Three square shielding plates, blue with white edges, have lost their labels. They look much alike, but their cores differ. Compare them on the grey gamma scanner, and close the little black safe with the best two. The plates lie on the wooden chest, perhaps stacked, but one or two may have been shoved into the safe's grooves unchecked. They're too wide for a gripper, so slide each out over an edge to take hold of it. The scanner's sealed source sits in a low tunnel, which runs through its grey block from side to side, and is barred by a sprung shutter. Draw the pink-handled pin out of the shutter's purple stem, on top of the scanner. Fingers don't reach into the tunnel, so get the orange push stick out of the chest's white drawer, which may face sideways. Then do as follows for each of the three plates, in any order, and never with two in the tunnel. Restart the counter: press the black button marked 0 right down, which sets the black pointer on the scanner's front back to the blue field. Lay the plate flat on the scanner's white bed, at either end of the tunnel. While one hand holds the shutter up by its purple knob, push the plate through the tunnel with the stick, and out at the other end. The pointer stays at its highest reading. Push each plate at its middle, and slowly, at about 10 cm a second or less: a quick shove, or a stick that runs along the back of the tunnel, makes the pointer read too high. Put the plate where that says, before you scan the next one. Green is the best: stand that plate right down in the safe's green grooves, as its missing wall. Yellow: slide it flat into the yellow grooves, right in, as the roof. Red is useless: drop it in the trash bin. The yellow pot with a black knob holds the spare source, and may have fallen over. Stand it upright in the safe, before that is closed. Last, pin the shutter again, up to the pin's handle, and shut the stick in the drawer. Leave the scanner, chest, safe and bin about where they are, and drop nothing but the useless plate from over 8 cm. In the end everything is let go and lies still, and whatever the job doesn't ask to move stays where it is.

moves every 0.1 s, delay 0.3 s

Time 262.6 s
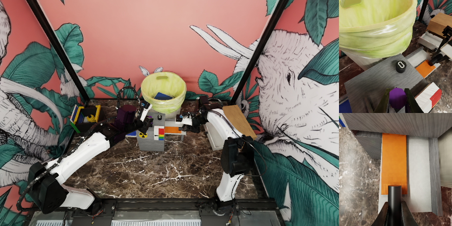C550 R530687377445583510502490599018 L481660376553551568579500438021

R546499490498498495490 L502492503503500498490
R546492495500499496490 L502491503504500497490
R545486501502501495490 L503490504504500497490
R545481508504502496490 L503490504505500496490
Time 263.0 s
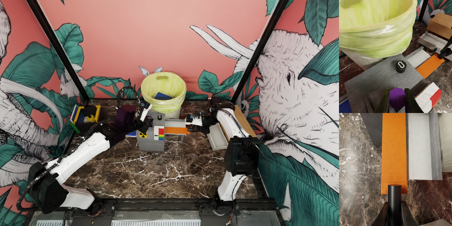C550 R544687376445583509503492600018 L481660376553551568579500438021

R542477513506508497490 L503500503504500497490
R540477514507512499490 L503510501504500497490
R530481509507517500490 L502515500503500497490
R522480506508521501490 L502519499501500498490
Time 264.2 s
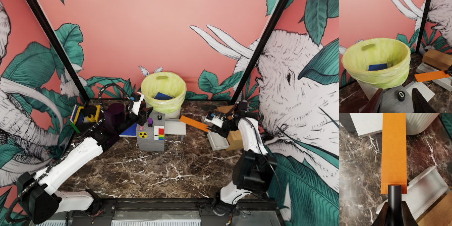C550 R567680373456582538548485587018 L480636377559518579580500440042

R508487510506504498490 L503617491468502525500
R508486509506503498490 L503617491468502525500
R507487508506502498490 L501615491469502524500
R505488507505501498490 L500604489471502523500
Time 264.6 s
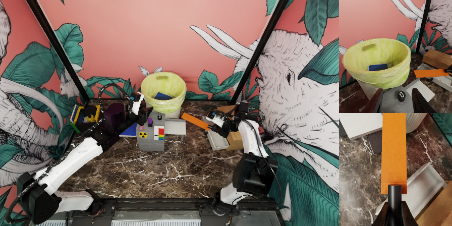C550 R568680375458581541552484584018 L480638378558519579580500440042

R503490505504501499490 L498582487476502519500
R504494503503506500490 L488543479486503515500
R507500499501512501490 L479514473495503512500
R508504497500514501490 L475498471499502510500
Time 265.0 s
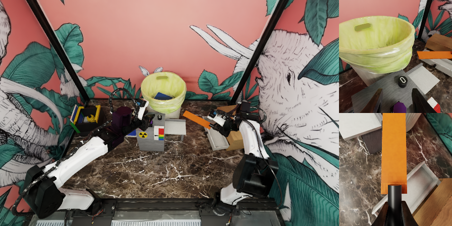C550 R570677377460579545553480582018 L482656378556538574580500440042

R510513495498518502490 L469500468505503512500
R513518496497522503490 L464514468508504516500
R515523496496525503490 L460534469509504521500
R517523498496526502490 L460537473511504522500
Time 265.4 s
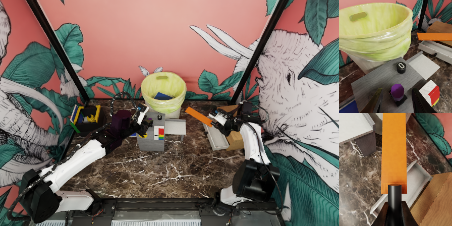C550 R572675376465578552563478575018 L478654372556537574578507438042

R513518500497520501490 L471525482508503517500
R513519501497520501490 L473521483510504516500
R513521500497521501490 L471521482512505517500
R511519498497517501490 L475522483508504515500
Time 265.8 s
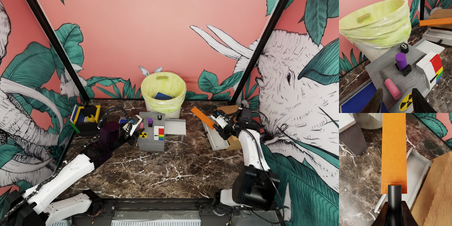C550 R576681374476579556579482559018 L466663363552537577573528437042

R510521498496518501490 L475522481509505516500
R510522498496519501490 L476521481512507517500
R510526497496521501490 L472528480514507519500
R511527497496522501490 L474527480515507520500
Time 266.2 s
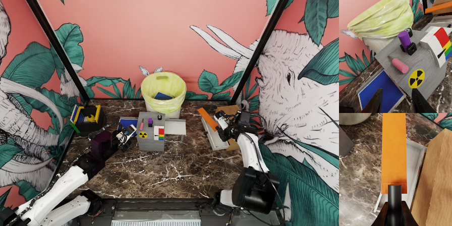C550 R580685373486581557589484544018 L459666359549531581567546442042

R510528499497519501490 L480522485517508520500
R510528501498516500490 L482520489517508520500
R506535500498511500490 L485520494517507519500
R503542499497507500490 L488518497517507519500
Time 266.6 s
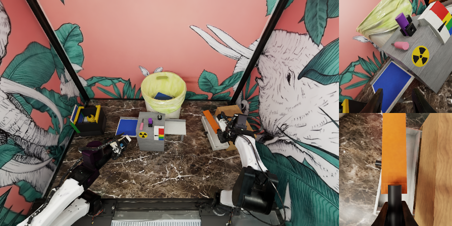C550 R583692372497583555596488524018 L447672354546522586554570453042

R500535500497503500490 L493517500516507519500
R500524501 L495515503516507519500
R499512503 L499515506515507518500
R499509503 L500516507514507517500
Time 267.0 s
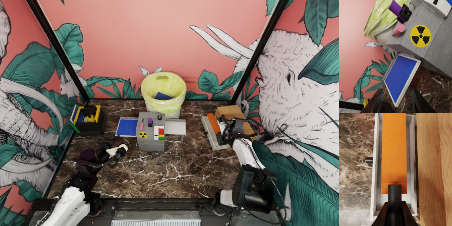C550 R584701370500584554598489517018 L442676354545514588541584466042

R499511500 L501514508514507516500
R498512499 L501509508516506516500
R498512498 L501506508517506515500
R499509498 L501504507517506515500
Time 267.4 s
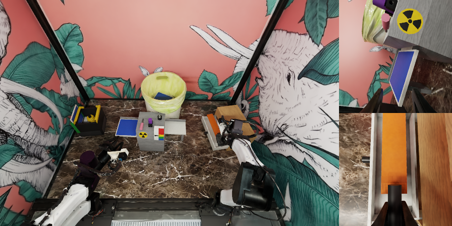C550 R585701372501583555598488516018 L441682357547509588524594477042

R500504499 L500503506514506513500
L501500505512505510500
L502502503508504508500
L502507503505504506500
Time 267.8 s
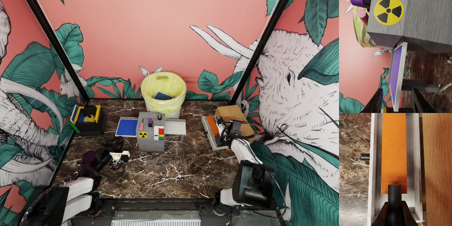C550 R584703371501585553598488516018 L440686361549505587509599489042

L502509504502503505500
L502512505499503504500
L503510506498502503500
L502509505497502502500
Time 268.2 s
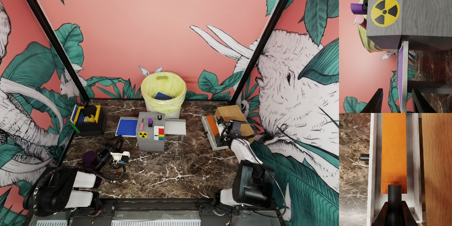C550 R584703371501584554598488516018 L441686362551499586502600500042

L502510504495502501500
L501511503494502500500
L501513502493502500500
L501513503493501500500
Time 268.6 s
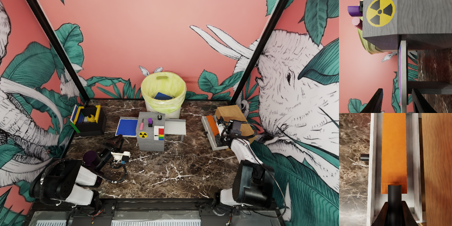C550 R584703371501584554598488516018 L441685363552497585499600504042

L501514503492501499500
L500515503492501499500
L500515501492501500500
L500513500493500499500
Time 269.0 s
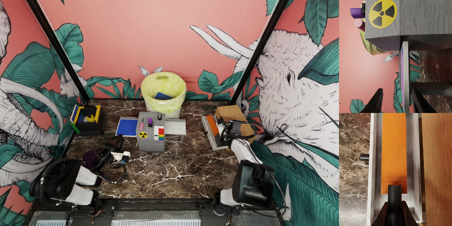C550 R584703371501584554598488516018 L441684364553496585499600505042

L501509500495500499500
L500504500497500499500
L500502500
hold
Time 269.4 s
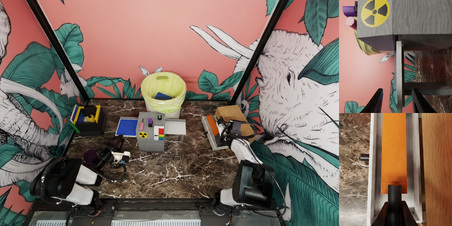C550 R584703371501584554598488516018 L441688364553501585498600500042

hold
L500497500
L500497500
L500497500
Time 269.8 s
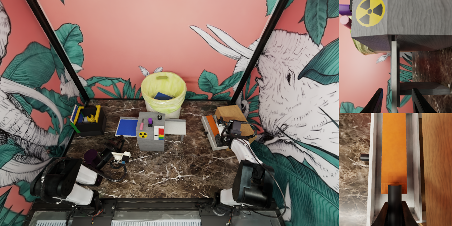C550 R584703371501584554598488517018 L441689364553503585499600497042

L500497500
L500497500
L500497500
L500497500
L500497500
L500498500
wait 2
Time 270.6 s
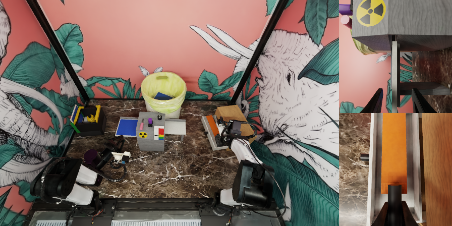C550 R584703371501584554598488517018 L441689364553503585499600497042

hold
hold
hold
R500501501 L504500506
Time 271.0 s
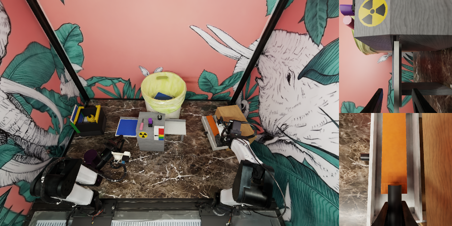C550 R584704371501585553598488517018 L442687365553501585499600499042

R500503502 L508500513500498500500
R500507502 L512500520
R500510502 L512505521
R500509503 L508505518498498500500
R500509505 L503506511498498501500
R501508506503500499490 L500506506
R501508506503500499490 L499508502497499501500
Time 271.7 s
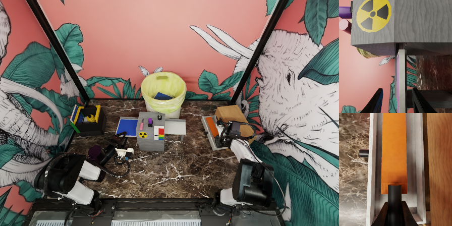C550 R584707370501586551598489517018 L446687370554500584500600500042

R500507506503500500490 L499508502497499501500
R501505506503500500490 L500508501497499501500
R500505506503500500490 L500508501497499501500
R500506505 L500508501497499501500
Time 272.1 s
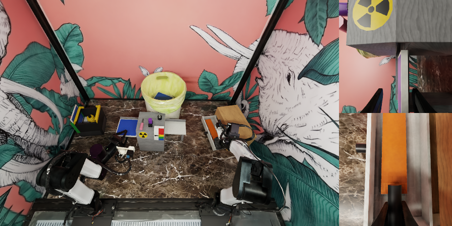C550 R584711370501586551598489517018 L446686371553500585500600501042

R500506504 L500507501
R500505503 L500505501
R500504502 L500502500
R499503501
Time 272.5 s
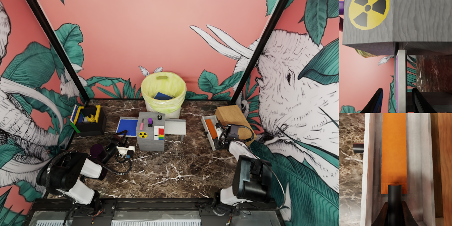C550 R584712371501585553598489517018 L446688371552501585499600499042

R499503500
R499503500
R499503500
R500502499
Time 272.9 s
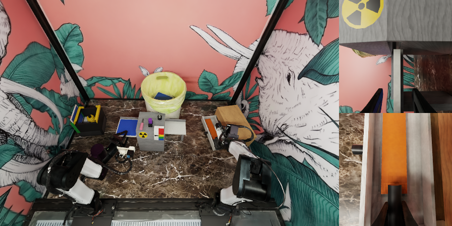C550 R584712371501585553598489517018 L446688371552503585499600497042

R499502499
R499502498
R500501498
R499501498
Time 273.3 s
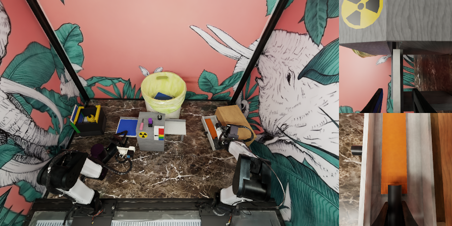C550 R584713371501584554598489517018 L446688371552503585499600498042

R500501498
R499501498
R500501498
R499501498
R500501498
R500501498
R500501498
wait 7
R500501499499500500517 L500500500500500500460
R500501499499500500518 L500500500500500500460
R500501499499500500515 L500500500500500500481
R501497505 L500501500500500500494
R501496506503499499500 L500501500499500500494
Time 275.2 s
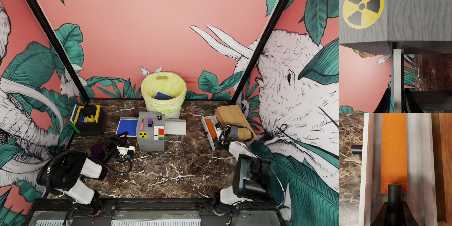C550 R584714370500586551598490517033 L446688371552502585499600498007

R501496506503499499500 L500502500499500500494
R501497505502500499500 L500502500
R500498503501500500500 L501504500
R499497498499500500500 L500505499497501500494
R498496493496499501500 L500507497496501500494
R498481491497499500500 L497505495495501500494
R499466489 L495503492494501500494
R499467491 L496503492495502500494
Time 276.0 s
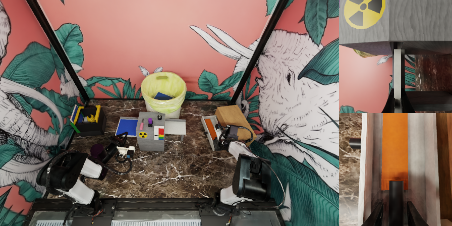C550 R583714369500587550598490517034 L446688371552502585499600498007

R504459501505502498500 L495501492495501500494
R508458506507504497500 L495498493496501500494
R511454509509505496500 L494496492497501500494
R505455513516508493500 L491493491
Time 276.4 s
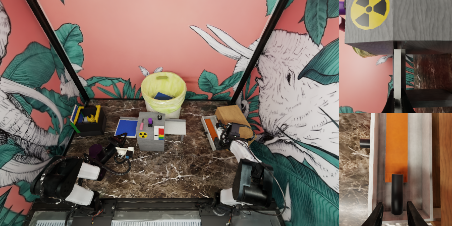C550 R583707367499587549598491518034 L445687369553505585498600496007

R496460513521510490500 L490491490
R482477510524510488500 L492483488501502500494
R472490508526510488500 L495478486504504500494
R484492508522510491500 L499485489502505500494
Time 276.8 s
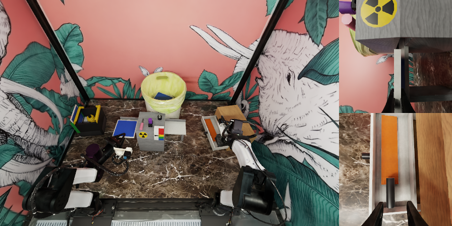C550 R583697370506582558598483513034 L443684367553506585498600494007

R488489511523511490500 L489492490502504501494
R489484515527512488500 L479495491503503502494
R486489513527510485500 L467494490506501504494
R490493511526510483500 L464492488508502505494
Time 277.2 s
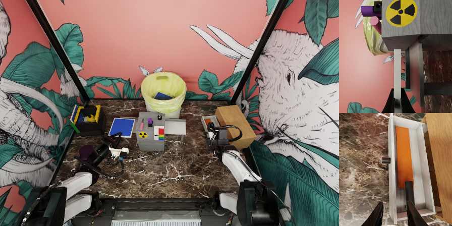C550 R573701368515572567596472509034 L441678363555502584499600498007

R502487513522511488500 L478494489507504505494
R505486513520511489466 L479495490507504505494
R506485513519510488466 L476498491507503505494
R504492510517508487486 L468500493506500505494
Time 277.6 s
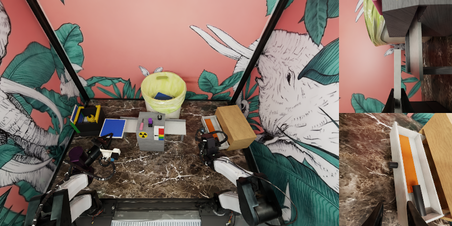C550 R565707368527559577589455503034 L426677362549501587497600501007

R504502506512505487500 L465501494506499505494
R505504506510503487500 L467498493506500506494
R503501507509502489500 L471497494506501506494
R512496509509501492500 L469494495507501506494
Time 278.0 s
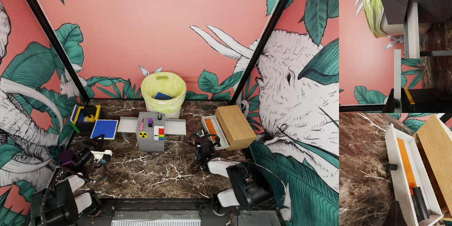C550 R566710370537548580583444496000 L416679361547500588495600503007

R521490510509501495500 L466493497507500506494
R521487510509501497500 L471494497506500506494
R527488510507501499500 L470494498505499505494
R531489511506500500500 L467497499504499504494
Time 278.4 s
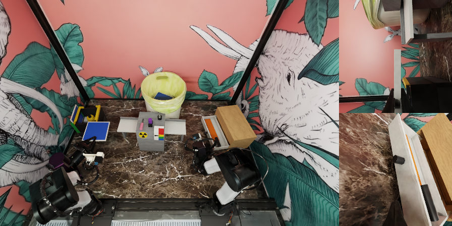C550 R568715370541543580576435496000 L404681359544500590494600504007

R528490509505501500500 L471499500503498502494
R532490508505502499500 L472500502502498501494
R531492507504501499500 L477499503502498501494
R529492506504502499500 L479499503
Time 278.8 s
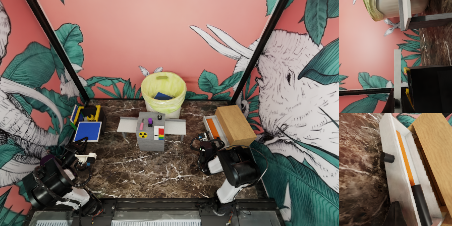C550 R578715371544542580576435492000 L393681359540498592491599506007

R528492506504502499500 L485499506
R523491507504500499500 L491500508500500499494
R521491507504500499500 L494500509
R519490507504501499500 L495502510
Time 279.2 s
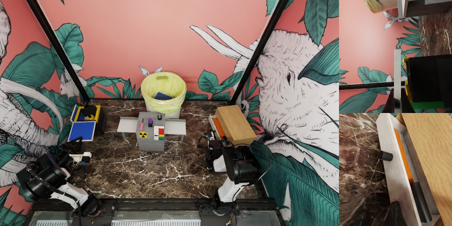C550 R587715372545542579576435491000 L388682360539497592490599507007

R516490508505501498500 L496503510499500497494
R516489508505501498500 L495504510499499496494
R514488508505501498500 L494503508499498497494
R510486508506501499500 L493504507499498497494
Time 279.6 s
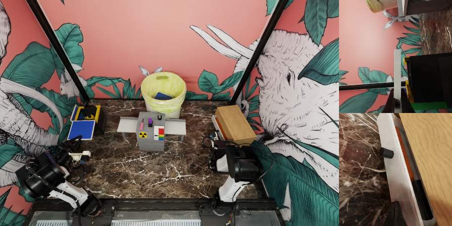C550 R592716372545543579576436492000 L388682362541497591491599507007

R507486508506501499500 L493505506498498497494
R506486508506502499500 L493508506498498496494
R506486508506502498500 L494509505497499496494
R506486508506502498500 L495507505498499496494
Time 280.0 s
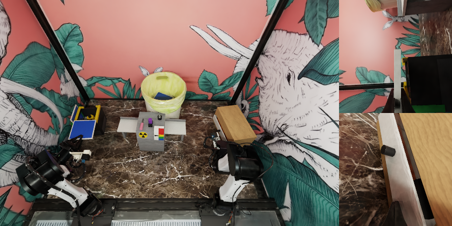C550 R594716372544543578576436493000 L387683364540498592493600506007

R506487507506502499500 L495503504
R505489505504502499500 L496502503
R504493503503502499500 L496501503
R502495501 L496500503
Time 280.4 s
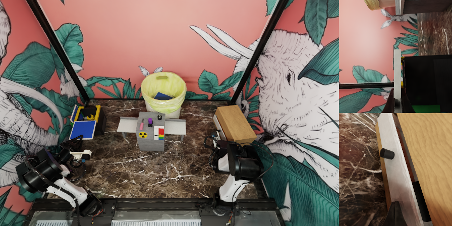C550 R594715374545541580576435491000 L387685364540498592495600504007

R502497500 L496501503
L496500502
L498500501
hold
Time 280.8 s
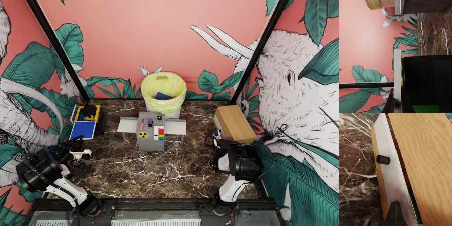C550 R595713375546539580575435489000 L387686364540498592496600504007

hold
hold
hold
R499502493497502500500 L499502500499500500494
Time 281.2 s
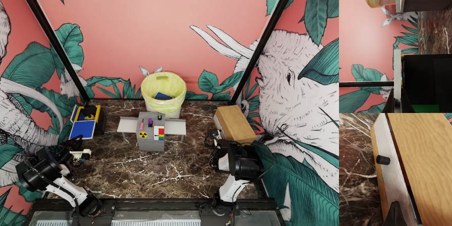C550 R595713375546539580575435489000 L386685365539498592496600504007

R497504487495504500500 L498503500498500499494
R487495483496504500500 L497505500497501498494
R481489480497503501500 L497506500497501498494
R477491481496500502500 L498505500
R479499482495499503500 L499506499
R481508483492498503500 L500507499
